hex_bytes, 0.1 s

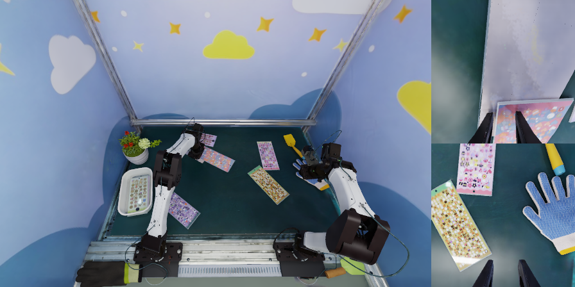R 430 739 430, -4 90 44, 100 0 9, 28. L -96 876 622, 8 98 19, 39 -20 90, 26. Camera 893, 1 77 64, 100 -1 0

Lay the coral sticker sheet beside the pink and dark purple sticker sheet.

800800800800800800B3D8008008008098007F9CB1
